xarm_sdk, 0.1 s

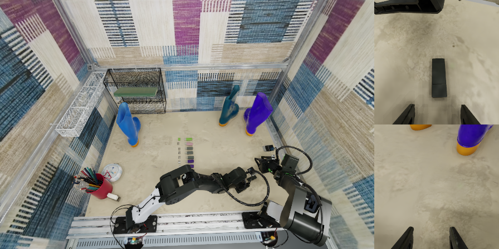R 288 -360 75, 79 21 -57, 22 -97 -5, 40. L 189 -266 24, 28 -75 -60, -93 -36 2, 49. Camera -120 53 896, 64 -1 -77, -3 -100 -1
right.set_servo_cartesian([288.2, -360.4, 74.7, -174.9, -54.9, 8.7])
right.set_gripper_position(367)
left.set_servo_cartesian([188.6, -265.7, 23.6, 178.5, -53.1, -68.0])
left.set_gripper_position(454)

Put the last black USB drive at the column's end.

right.set_servo_cartesian([295.2, -373.0, 85.5, -178.8, -55.8, 9.3])
left.set_servo_cartesian([189.7, -275.5, 34.1, 180.2, -55.8, -67.9])
left.set_gripper_position(456)
